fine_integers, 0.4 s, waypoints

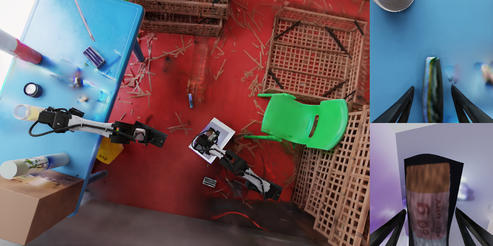R 137 23 23, 27 7 -96, -24 -96 -13, 91. L -65 752 506, 2 33 -94, 100 -5 0, 65. Camera 91 190 1558, 6 3 -100, 41 -91 0
13747,2276,2343,-29884,3961,-3922,9089,-6531,75203,50559,-20948,-19907,-3545,6472

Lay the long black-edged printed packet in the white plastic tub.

14004,3550,4214,-28016,4016,-4027,7792,-6541,75184,50563,-20948,-19907,-3545,6382
